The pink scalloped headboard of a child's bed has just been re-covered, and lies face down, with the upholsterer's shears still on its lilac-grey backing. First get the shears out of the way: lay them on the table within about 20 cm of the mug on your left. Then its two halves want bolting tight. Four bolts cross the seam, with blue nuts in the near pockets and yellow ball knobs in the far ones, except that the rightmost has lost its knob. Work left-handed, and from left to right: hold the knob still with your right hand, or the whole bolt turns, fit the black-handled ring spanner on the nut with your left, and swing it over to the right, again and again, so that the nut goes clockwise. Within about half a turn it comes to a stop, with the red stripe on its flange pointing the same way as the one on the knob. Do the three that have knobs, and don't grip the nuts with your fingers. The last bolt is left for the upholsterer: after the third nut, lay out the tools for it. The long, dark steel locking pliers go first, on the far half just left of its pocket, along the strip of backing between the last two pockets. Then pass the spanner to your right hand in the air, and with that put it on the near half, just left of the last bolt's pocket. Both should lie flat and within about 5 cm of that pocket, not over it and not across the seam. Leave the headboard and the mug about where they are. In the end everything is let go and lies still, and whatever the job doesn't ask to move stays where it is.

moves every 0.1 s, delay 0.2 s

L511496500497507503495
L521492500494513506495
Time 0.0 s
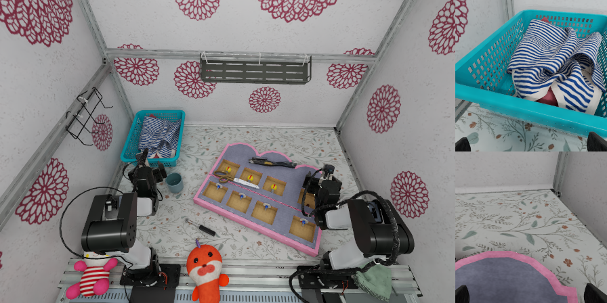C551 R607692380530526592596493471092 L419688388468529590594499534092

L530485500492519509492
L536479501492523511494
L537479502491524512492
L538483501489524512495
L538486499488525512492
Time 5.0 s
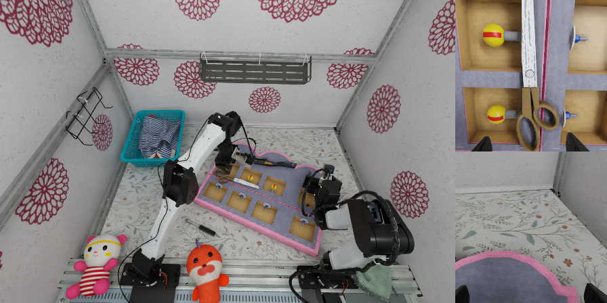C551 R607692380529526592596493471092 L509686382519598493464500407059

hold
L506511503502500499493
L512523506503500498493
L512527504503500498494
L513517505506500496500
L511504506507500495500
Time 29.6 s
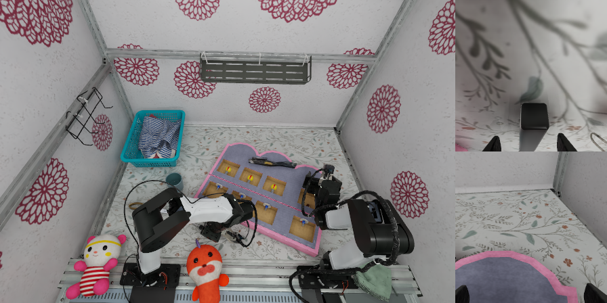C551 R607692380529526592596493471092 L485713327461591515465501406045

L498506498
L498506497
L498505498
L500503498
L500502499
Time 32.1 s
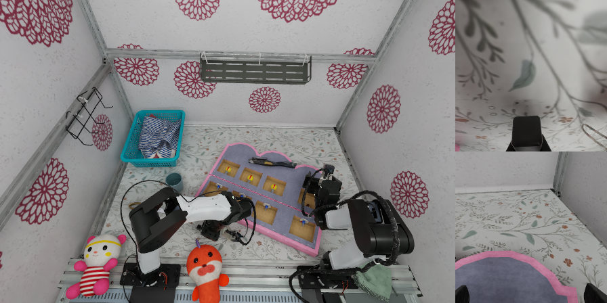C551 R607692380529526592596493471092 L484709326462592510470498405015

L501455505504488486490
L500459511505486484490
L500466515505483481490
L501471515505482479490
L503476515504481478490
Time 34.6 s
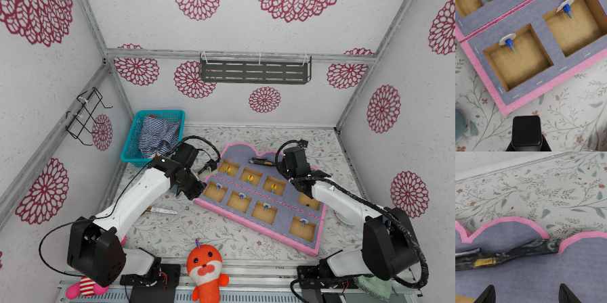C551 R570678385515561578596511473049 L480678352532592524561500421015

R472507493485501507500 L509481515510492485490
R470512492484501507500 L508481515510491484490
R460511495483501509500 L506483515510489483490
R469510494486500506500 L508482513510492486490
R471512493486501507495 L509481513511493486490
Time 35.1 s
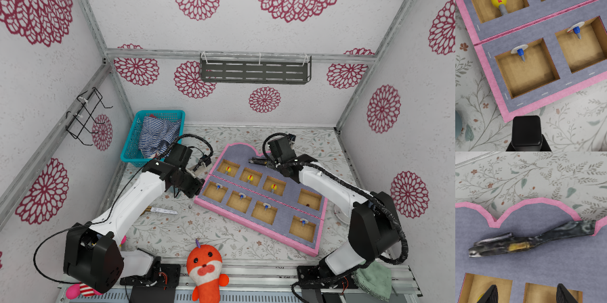C551 R554678387506574567594518471047 L478678355538587532572493431015

R470514493485501507495 L509482512511492485490
R461516496484501508500 L507484511511491484490
R469514494486500506500 L508482512511493486490
R469516492485500506500 L509482512511492485490
R469516491484500507500 L509483512512492485490
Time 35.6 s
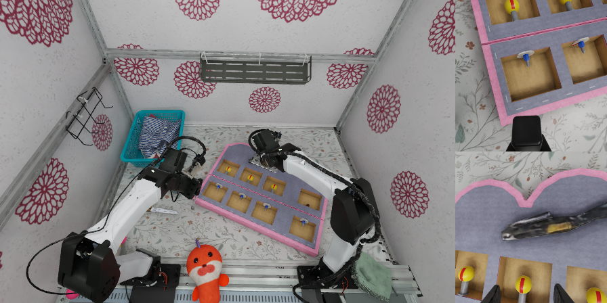C551 R541681389498582558592524469043 L478678355542583537579488439015

R461517495484500508500 L508485509512490484490
R470516491486500506500 L508481510512493486490
R471517490485500506500 L509479513512492485490
R473515490485500505500 L509479514513492485490
R471513493486500506500 L509481512512492485490
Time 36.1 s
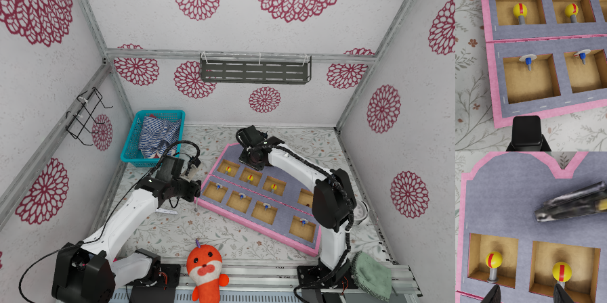C551 R527686390488589545589529466043 L478680355545577545584480449015

R474515490486500505500 L508480512512493486490
R482514487487500503500 L509477513513494487490
R486511490490500502500 L509478512513495488490
R489509491491500501500 L508479511512495489490
R490508493493500500500 L508480510512496490490
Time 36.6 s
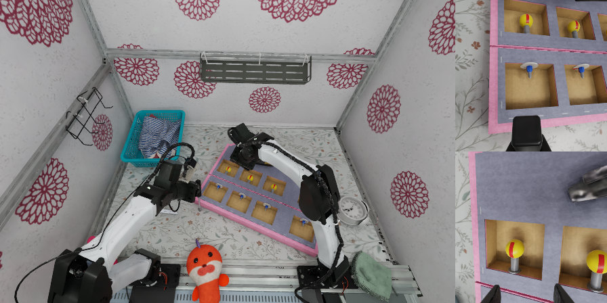C551 R516689391480591536587533463043 L478681355547572551587473458015

R491508493493499500500 L507480511512496490490
R492508493493499499500 L507480510512496491490
R492508493494499499500 L507480510512497491490
R492508494494500499500 L508479510513497491490
R495509492494500499500 L508479510513498492490
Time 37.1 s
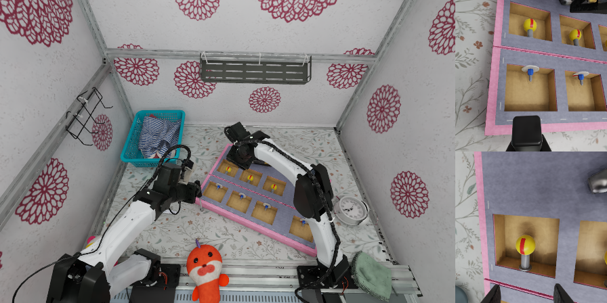C551 R512690392477592533586535462043 L478682355548569554588468463016

R497508492494500499500 L508478510512499493490
R500507492495500498500 L507477510512500494490
R501506492496500498500 L507477510512500495490
R501505493496499498500 L507477509512500495490
R501506493496499498500 L507480509511501495490
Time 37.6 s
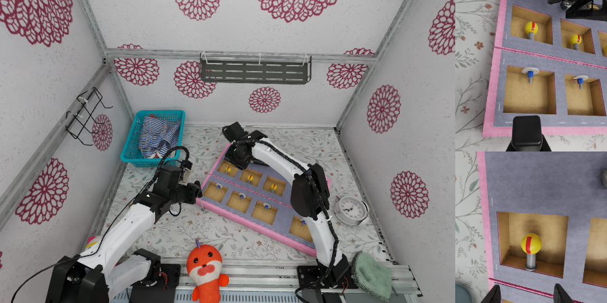C551 R511691392476592531585535461043 L478682355548567556588466465016

R501505494496499498500 L505485508508500496490
R501504495497500498500 L504490507506500498490
R500502497 L503493505504500499490
L502496503
hold
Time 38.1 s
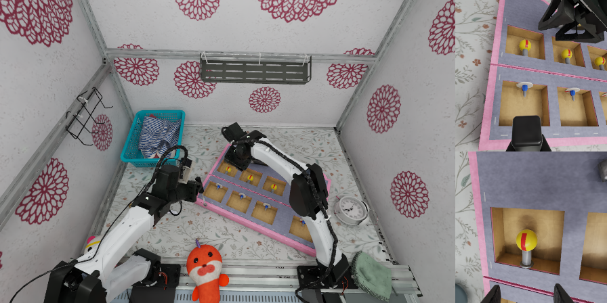C551 R511692390478594527586532460043 L480677357551560562586466462016

hold
hold
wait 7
R495508507502500502500 L505498506507499502490
R490517513504500503500 L511494513515497503490
R488530515503500502500 L515489520523495504490
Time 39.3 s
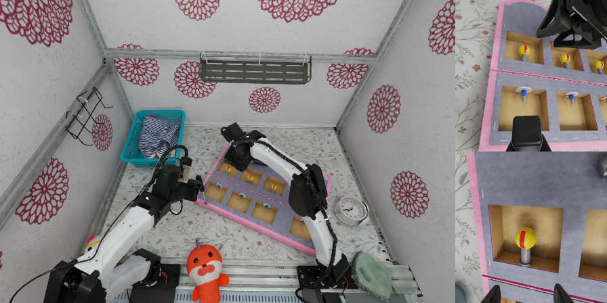C551 R510692390478594527586532460043 L480676358550559563586467462016

R489542513 L515482527528493503490
R492543509 L512486527526492502490
R494538506499500499500 L510492525523493501490
R494526505 L505500518516495500490
R495518504 L501503513511497500490
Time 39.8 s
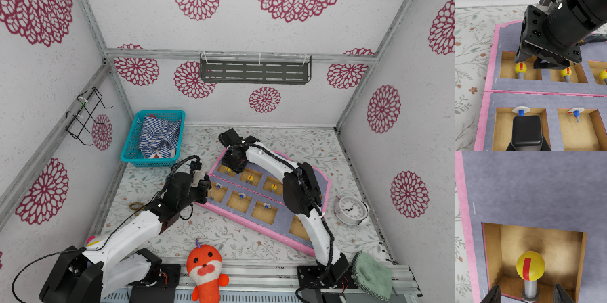C551 R507705394477593528586533460043 L488679361547546575588481457016

R496512504 L500503509507498499490
R497508503 L501498508506499499490
R498507501 L502499509505499500490
R500507499 L503500510504500500490
R500506498 L503502511503500500490
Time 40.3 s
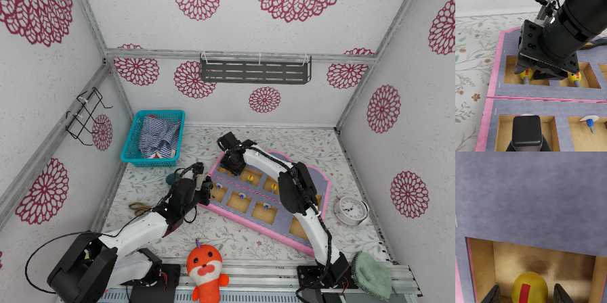C551 R506709396476593529585534461043 L488683364545542579589483458016

R501506498 L502501509
R501506498 L504498509
R501506498 L504496510503500500490
R501504498 L505496512
R501502499 L505494512
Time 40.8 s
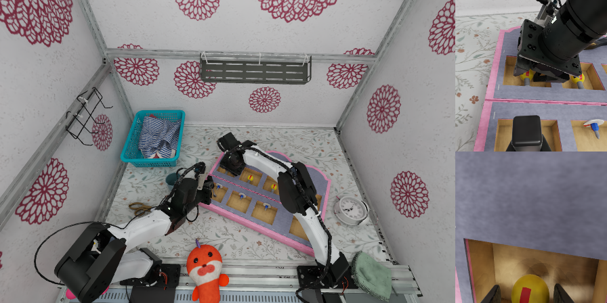C551 R506710396476593529586534461043 L489686366545543579589483458016

L504490511504500499490
L504487510505500499490
L503487509504500499490
L503487509504500499490
L503488509504500499490
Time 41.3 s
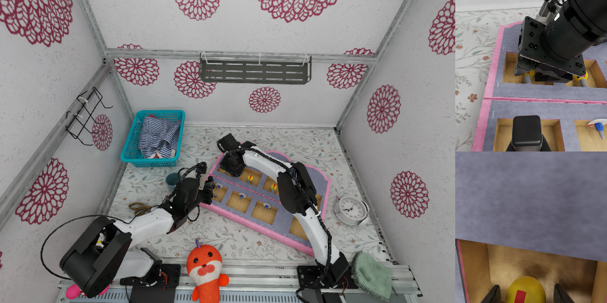C551 R506711396477593529586533461043 L489688366544544578590484459016

L502490507504500500490
L500494505
L499497503
L499498502
hold
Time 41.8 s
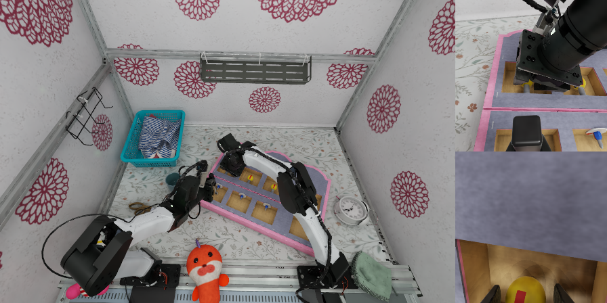C551 R506711396477593529586533461043 L490685368545541580589485458016

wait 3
L499499502
L499497505499499500490
L499497506
L501500504
L501505502
L501504503
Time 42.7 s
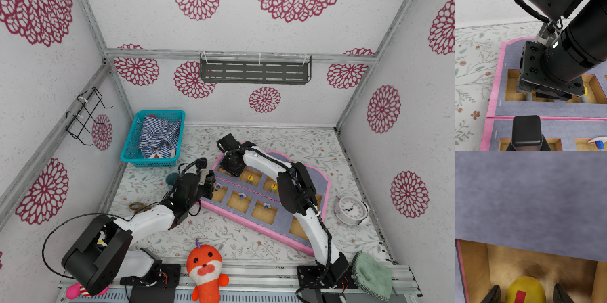C551 R506711396477593529586533461043 L490683370544540580590485458016

L501502503
hold
hold
hold
hold
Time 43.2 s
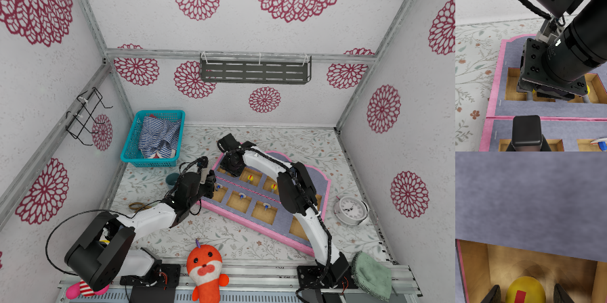C551 R506711396477593529586533461043 L491684371544541580590485459016

R500499500499500500460 L501501501
R500499500499500500460 L501501502
R500499500499500499474 L502501504
R500499499499500499473 L502501504500501499490
R500499499499500499473 L501500505499500498490
L501500505
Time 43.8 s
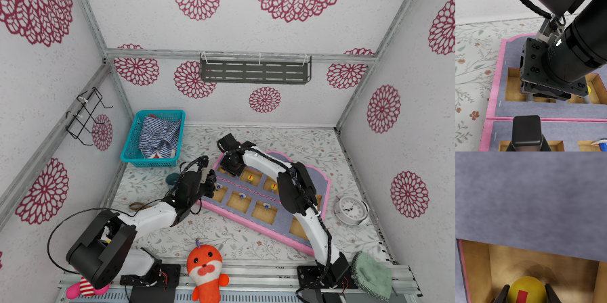C551 R506711396477593529586533461028 L491684372544542580590485459016

L503497506
L504494507501500500490
L506494506502500502490
L507494505504500504490
L506494504504499504490
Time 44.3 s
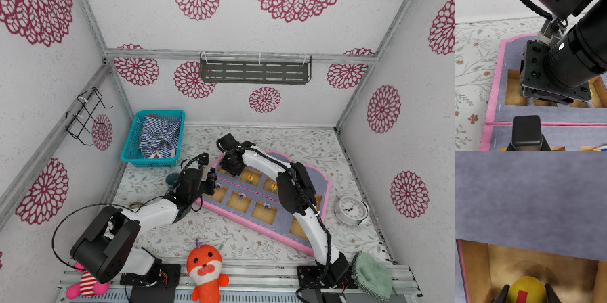C551 R506711396478593528586533461028 L492684374544543579590484459016

L505496504505499505490
L505497503505499505490
L506499502505499506490
L504499502504499504490
L502499501503499503490
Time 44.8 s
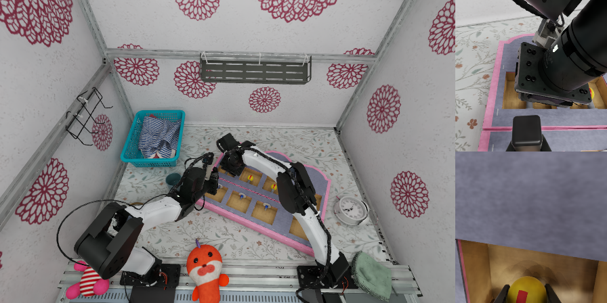C551 R506711396478593528586533461028 L494684375542543580590490458016

hold
hold
hold
L499498499505498504490
L497498498508496508490
L499499497510496513490
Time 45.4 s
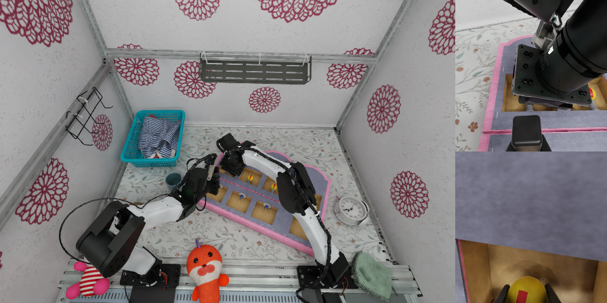C551 R506711396478593528586533461028 L495684375541543580590493457016

L500499496511495517490
L502499495511495520490
L503499495512495522490
L504500496512496523490
L505500496512496523490
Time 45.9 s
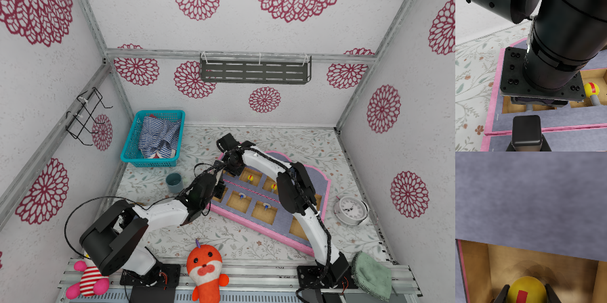C551 R506711396478593528586533461028 L499684372533540585590515458016

L505501496511496523490
L506501496511496524490
L506502496511496523490
L507503496511497523490
L508506495509498519490
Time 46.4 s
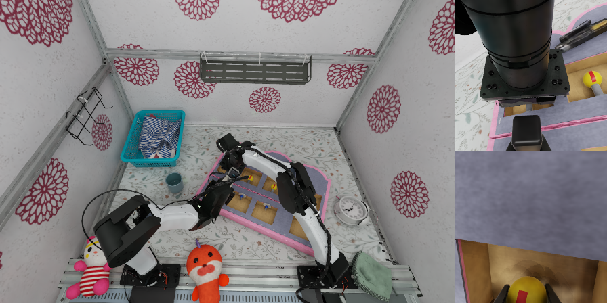C551 R506711396478593528586533461028 L505686369524536590582543461016

L509508494506500515490
L505506496503500509490
L498502499498501497490
L494499501493501488490
L491497501492501486490
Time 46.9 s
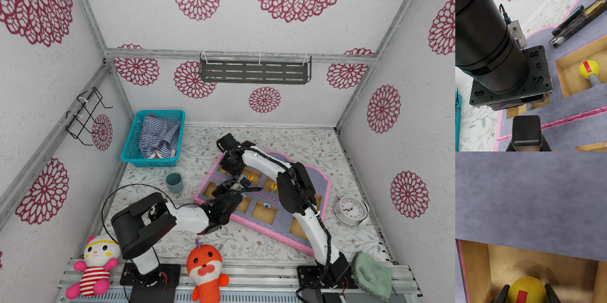C551 R506711396478593528586533461028 L509688368518533593573558465016

L489497502493500487490
L492499500495500490490
L493502496496500494490
L493503493497499497490
L493504490497499499490
